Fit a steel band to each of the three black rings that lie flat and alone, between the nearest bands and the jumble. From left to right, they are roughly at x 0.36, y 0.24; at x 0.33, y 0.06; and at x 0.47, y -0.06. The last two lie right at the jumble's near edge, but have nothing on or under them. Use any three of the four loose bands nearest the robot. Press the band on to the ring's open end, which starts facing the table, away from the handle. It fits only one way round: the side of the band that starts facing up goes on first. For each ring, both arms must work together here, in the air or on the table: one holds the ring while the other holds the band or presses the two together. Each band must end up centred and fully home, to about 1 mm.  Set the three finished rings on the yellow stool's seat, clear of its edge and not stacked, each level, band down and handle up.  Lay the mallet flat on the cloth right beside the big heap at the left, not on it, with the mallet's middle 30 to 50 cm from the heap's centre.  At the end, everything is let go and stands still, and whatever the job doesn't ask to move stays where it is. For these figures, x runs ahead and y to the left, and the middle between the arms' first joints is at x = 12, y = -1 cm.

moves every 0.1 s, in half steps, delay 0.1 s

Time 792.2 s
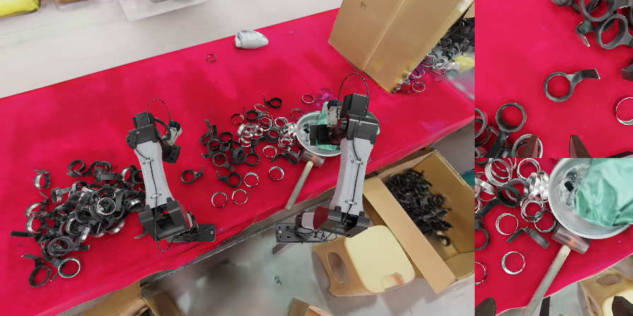C561 R577667361501588548600500500092 L437690352513595529593498464026

L511546489506564502500
L511550489506564502500
L508552490506564502500
L508556490504562502500
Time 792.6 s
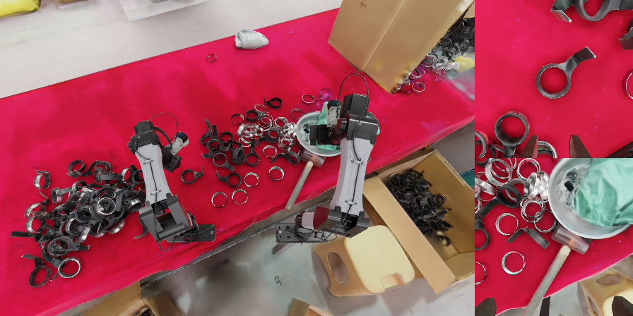C561 R577667361501588548600500500092 L437700349519596522579499439026

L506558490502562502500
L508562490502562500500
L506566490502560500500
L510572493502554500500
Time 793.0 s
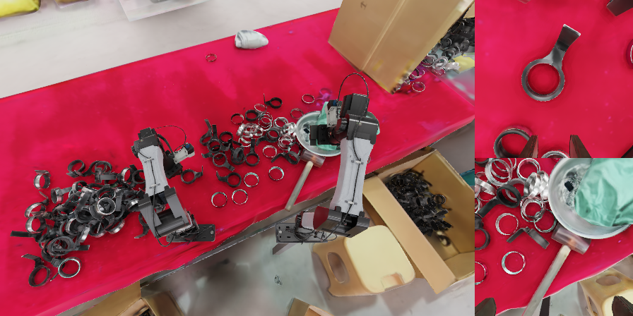C561 R577667361501588548600500500092 L438710346523596513558497419026

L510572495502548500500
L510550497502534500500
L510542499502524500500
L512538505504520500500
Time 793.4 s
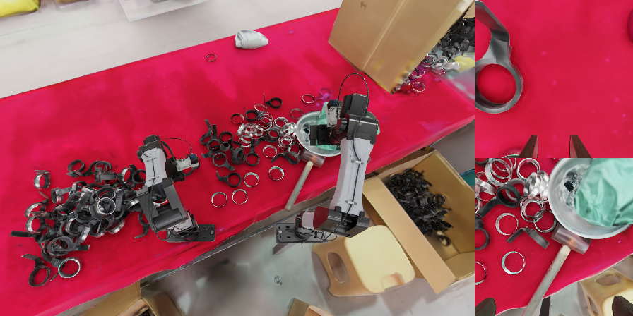C561 R577667361501588548600500500092 L439721345525597508541497409026

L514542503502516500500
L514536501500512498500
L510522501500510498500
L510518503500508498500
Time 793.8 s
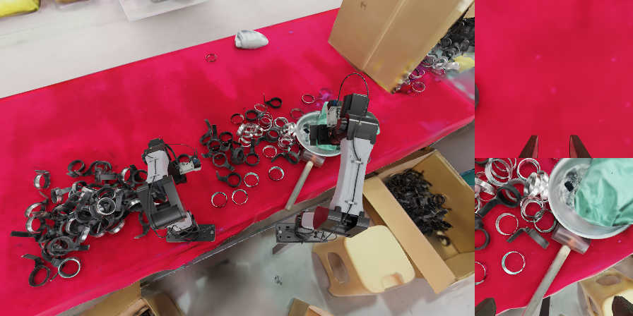C561 R577667361501588548600500500092 L440728345525597506535497406026

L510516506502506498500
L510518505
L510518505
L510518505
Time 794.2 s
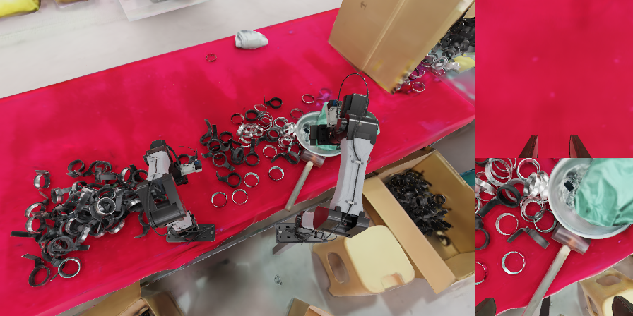C561 R577667361501588548600500500092 L440730345525597506534497406026

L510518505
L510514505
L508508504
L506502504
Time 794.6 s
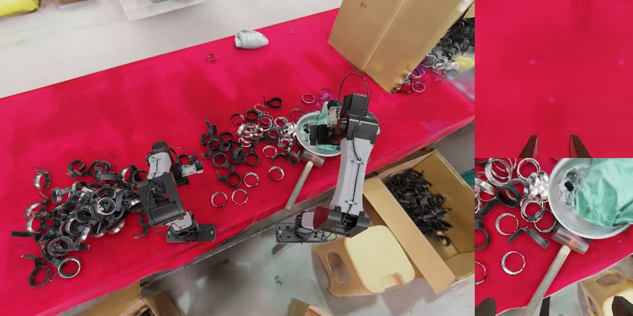C561 R577667361501588548600500500092 L441733345525597506533497405026

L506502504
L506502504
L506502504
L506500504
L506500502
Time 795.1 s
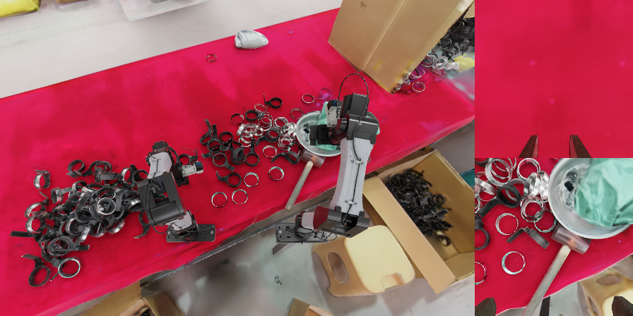C561 R577667361501588548600500500092 L441733345525597506532497405026

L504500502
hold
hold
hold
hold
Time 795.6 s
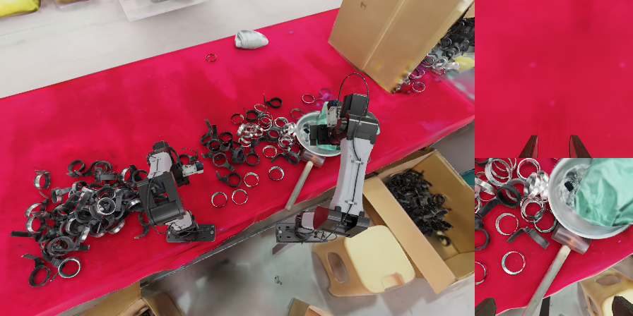C561 R577667361501588548600500500092 L442733345525597506532498405026

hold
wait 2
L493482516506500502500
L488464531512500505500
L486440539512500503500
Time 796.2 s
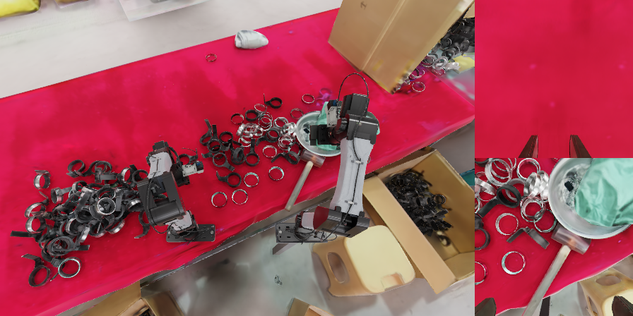C561 R577667361501588548600500500092 L442733345526596506532498405026

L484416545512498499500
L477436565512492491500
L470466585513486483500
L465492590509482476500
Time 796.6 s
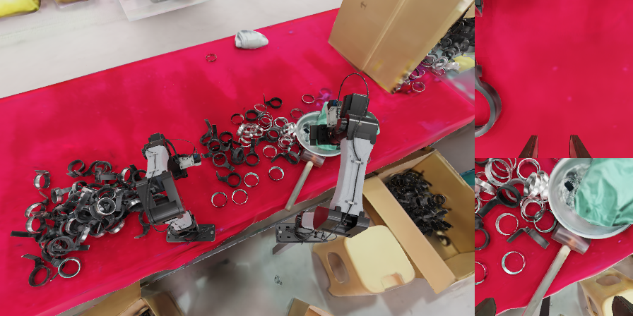C561 R577667361501588548600500500092 L440725352529595510534500406026

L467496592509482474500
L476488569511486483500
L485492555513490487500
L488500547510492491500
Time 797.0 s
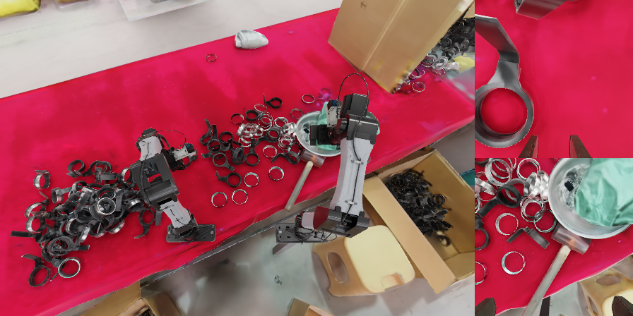C561 R577667361501588548600500500092 L437728362539591513541495409026

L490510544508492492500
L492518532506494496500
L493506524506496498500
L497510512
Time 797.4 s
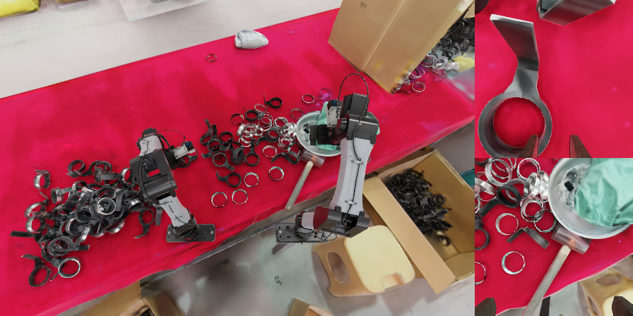C561 R577667361501588548600500500092 L436731367542589517543497410026

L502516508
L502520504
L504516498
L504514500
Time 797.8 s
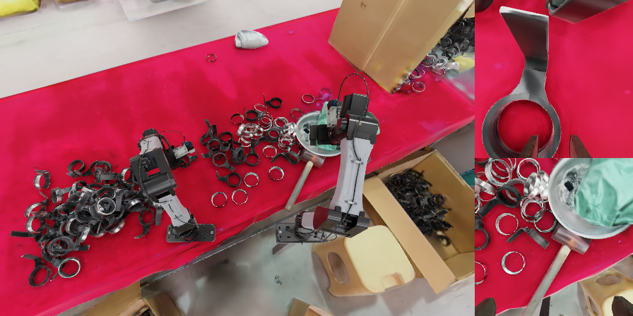C561 R577667361501588548600500500092 L436734369541589518544498410026

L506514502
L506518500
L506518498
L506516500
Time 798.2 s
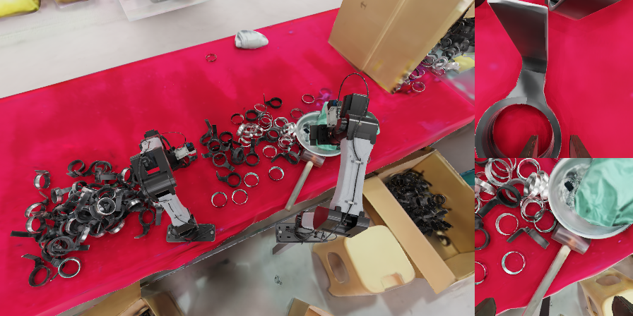C561 R577667361501588548600500500092 L436736369541589519544498410026

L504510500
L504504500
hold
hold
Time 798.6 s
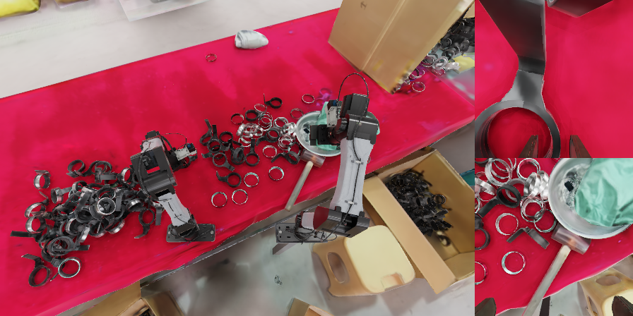C561 R577667361501588548600500500092 L437738369542589518544498410026

R504502500500498500460 L502500500500500500473
R506506500500498500460 L502500500500500500473
R510508501500496500460 L500500500500500500493
R512512503500494500473 L500500500500500500493
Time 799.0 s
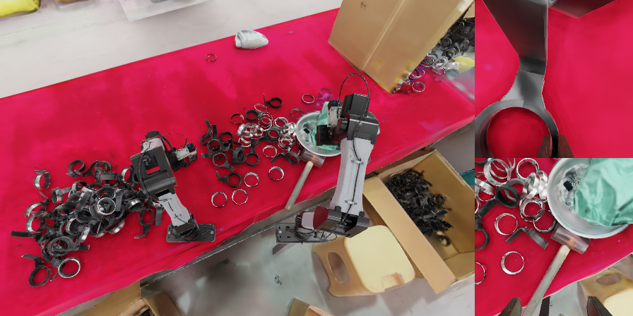C561 R578668360501588548600499499047 L437738369542589518545498411007

R512514505500492500485 L493484516506500502493
R510514505500490500500 L486468531512500505493
R510514506500490502500 L486438529512500505493
R508512506502490502500 L489410527510500505493
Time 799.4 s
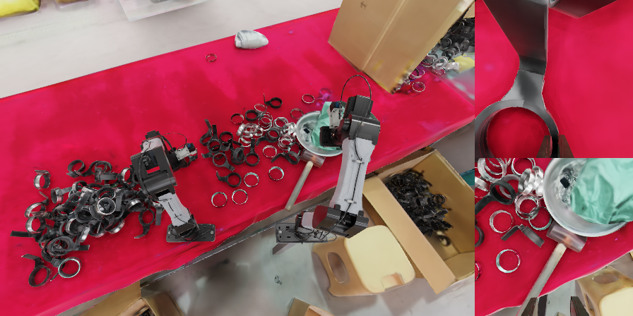C561 R580669360501588547600499500027 L437737369542589518545498411007

R506512508502490502500 L489398523512500505493
R506512506502490502500 L489386525516500507493
R506512506502490502500 L489380523518500507493
R506512506502490502500 L491380522516500507493
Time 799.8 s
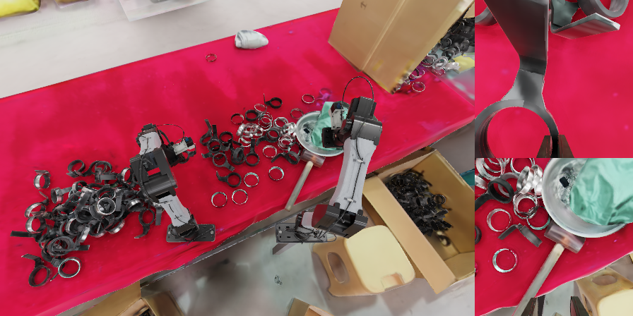C561 R582671360500588547600499502027 L437726370542589516545495411007

R506512508502490502500 L501380518516498507493
R508512508500490502500 L511382517516494507493
R508512508500490502500 L517384513516492507493
R506512508500490502500 L536402508514484507493
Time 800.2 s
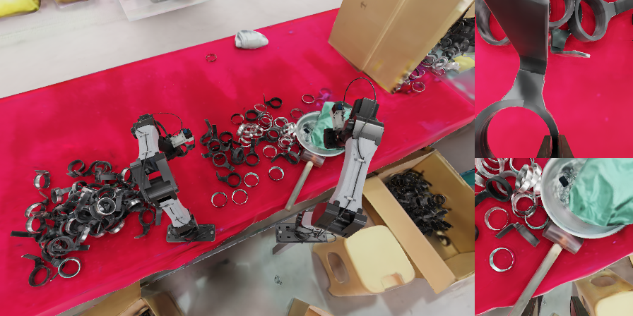C561 R584672360499589546600499504027 L439712370542589518545497411007

R506512506502490502500 L554420505512476505493
R506512506502490502500 L566434497508472504493
R508514506502490502500 L569456491504466504493
R508512508502490502500 L569480483498462502493
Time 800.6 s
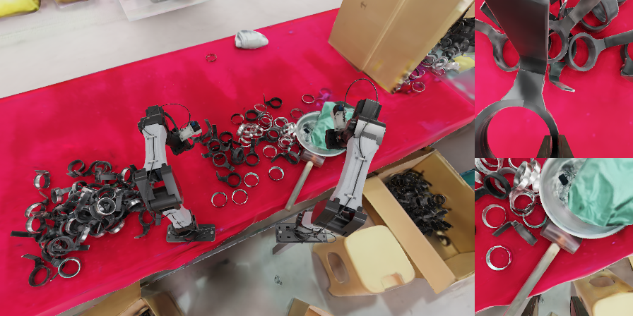C561 R585674361498589546600499507027 L450701372540588526551502414007

R508514506502490502500 L569490483496460502493
R506514508502490502500 L567492483496458502493
R506512506502490502500 L565490485498456504493
R506512508502492502500 L563490485498454504493
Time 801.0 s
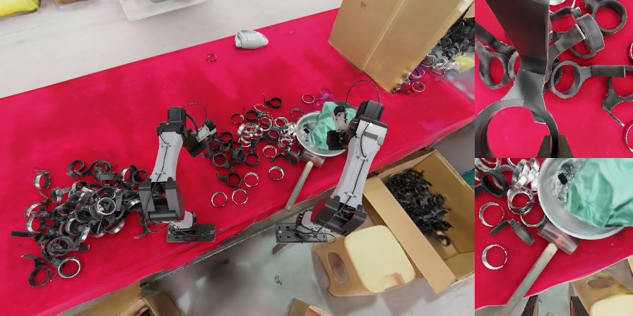C561 R587675361497589546600499509027 L465701370537588530561501421007

R508512508502492502500 L559490489498452504493
R508514508502492502500 L557492491500450504493
R508514506502490502500 L554492493502450504493
R508514506502490504500 L554490495502450504493
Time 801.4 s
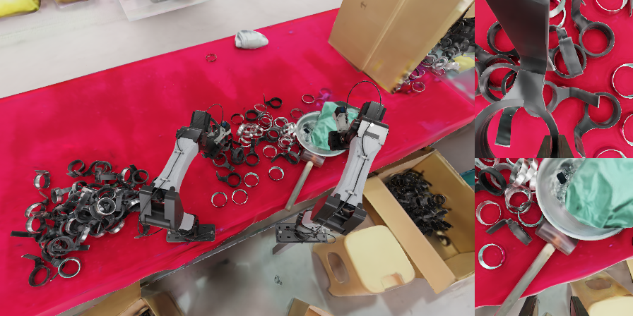C561 R589677361496589546599498511027 L480701367532589532572500431007

R508512506502490504500 L554486499504450504493
R506512508502490502500 L554486503506450504493
R506512508502490502500 L556486509508450504493
R506514508502490502500 L559480517510450503493
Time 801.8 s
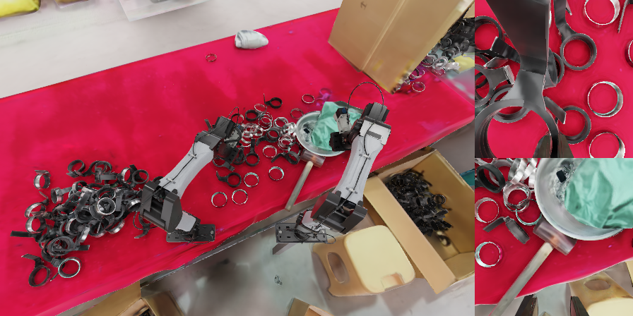C561 R591678361495589545599499513027 L494703362525591533582499443007

R508514506502492502500 L563470523514450501493
R508514506502492502500 L567466525514452499493
R508512506502492504500 L567466523514452499493
R508512508502490504500 L565468521514452501493
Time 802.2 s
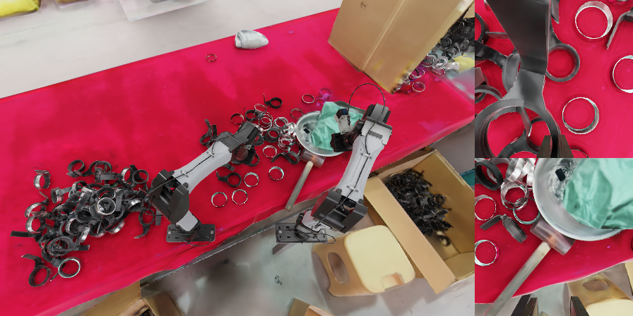C561 R592679361495589545599499515027 L508705361517592536590500457007

R506514508502490504500 L567468519514452499493
R506512508502490502500 L569468522516454499493
R506512506504490502500 L571468522516454497493
R508512506504490502500 L573468522516456497493
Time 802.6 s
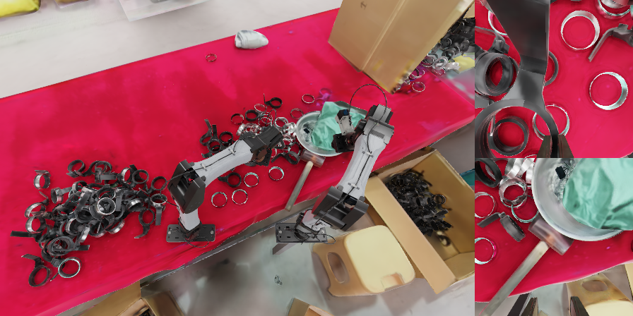C561 R594681362493590544598499517027 L522705359509592537596502472007

R508514506502492502500 L573468522516456497493
R508514508502492502500 L575470520518456497493
R508514508502492504500 L577474520518456495493
R508512506502492504500 L579480520518458495493
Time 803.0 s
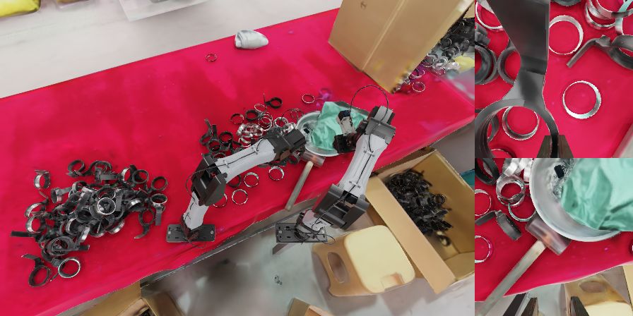C561 R596682362493590544598499519027 L536705358500592538599504489007

R506512506504490504500 L575482520518460493493
R506510506504490502500 L563506521518464493493
R506510508504490502500 L549528523518470493493
R506512508502492502500 L535538522516474497493
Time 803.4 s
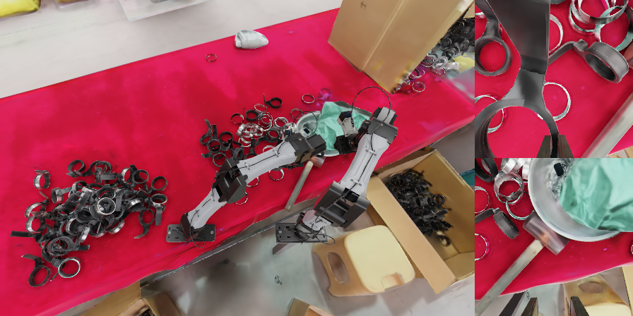C561 R597684362492590543598499521027 L549709357495592539600503505007

R504510508502492504500 L521540523516482499493
R504508506504494504500 L511534523516488497493
R502506506504494504500 L497528520516492501493
R500506506504494502500 L483524517512494505493
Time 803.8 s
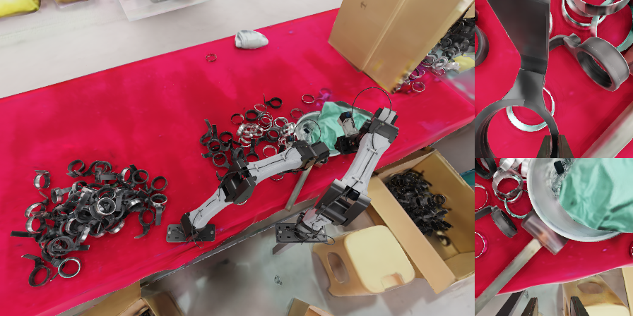C561 R598685362491590543597499523027 L554720357494592540599501512007

R500506506504494502500 L487508517514496503493
R500506506504496504500 L489492517514496503493
R500506506504496504500 L489484519514496501493
R500506506504496504500 L491484520514498501493
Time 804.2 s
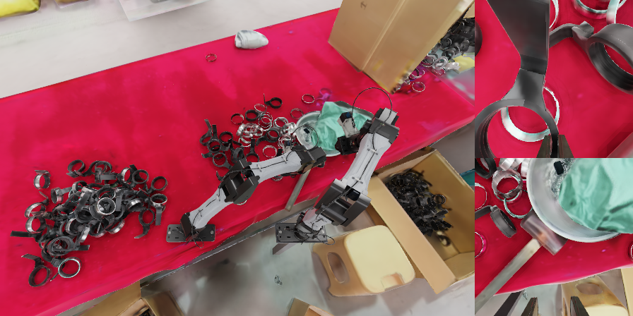C561 R599685362491590543597499524027 L553726357492592539599502514007

R500508506502496504500 L489488517514498501493
R500506504 L491484520514498501493
R500504504 L491482520514498501493
R502502502 L493480520514498501493
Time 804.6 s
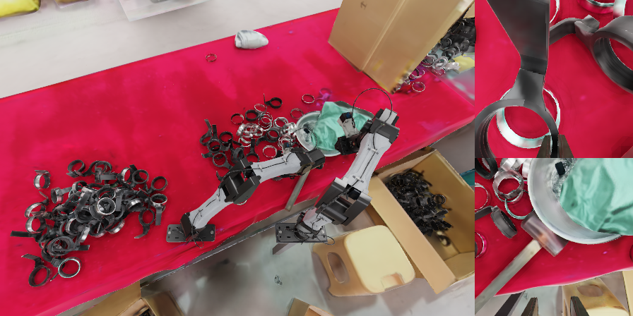C561 R599686363489590543597500525027 L553730357492592539599502514007

L491478520514498501493
L491474520514498501493
L491470520514498501493
L493468520514498501493
